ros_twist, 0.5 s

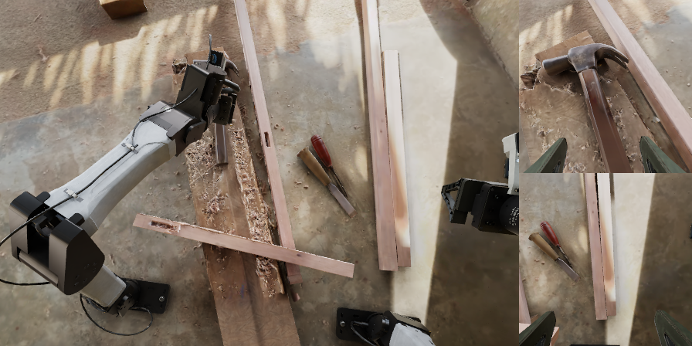R 278 -353 307, 46 1 -89, 1 -100 -1, 92. L 493 148 154, 69 2 -73, -10 -99 -12, 69. Camera 148 -13 771, 26 5 -96, 12 -99 -1

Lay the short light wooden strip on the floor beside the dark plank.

right_twist: {linear: {x: 0.000, y: 0.000, z: 0.000}, angular: {x: 0.00, y: 0.00, z: 0.00}}
right_gripper: {position: 0.092}
left_twist: {linear: {x: -0.104, y: -0.025, z: 0.009}, angular: {x: 0.12, y: 0.14, z: -0.45}}
left_gripper: {position: 0.070}
